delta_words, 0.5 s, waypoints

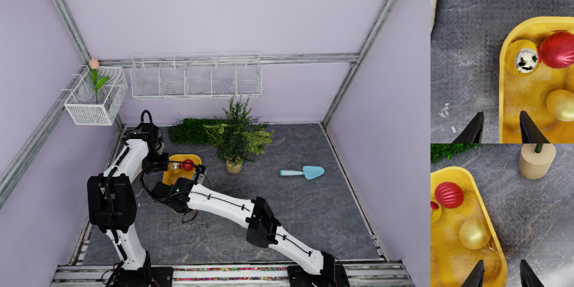R -77 779 410, 20 74 64, 92 9 -39, 41. L -236 777 507, 9 98 18, 100 -9 1, 39. Camera 879, -1 77 64, 100 1 0

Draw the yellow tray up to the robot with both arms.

R left 4 down 28 away 2 tipaway 1 tipleft 1 close 9 L right 4 down 32 near 1 tipaway 1 close 1
